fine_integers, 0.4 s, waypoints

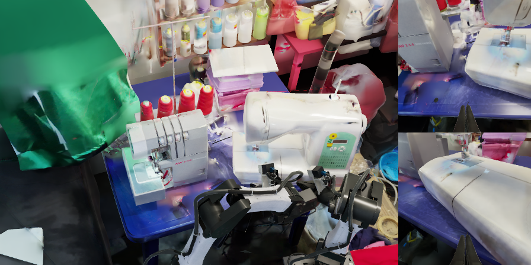R 286 -220 77, 74 61 -28, 62 -78 -3, 0. L 250 -39 151, 84 32 -44, 25 -95 -21, 0. Camera -479 225 1338, 63 -7 -77, -11 -99 0
28629,-21974,7679,-21108,-7155,-15614,0,24997,-3900,15058,-24263,-1611,-14488,0

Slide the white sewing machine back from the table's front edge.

26038,-31293,6258,-21436,-5252,-17583,0,26997,-19479,8506,-25871,2299,-17313,0
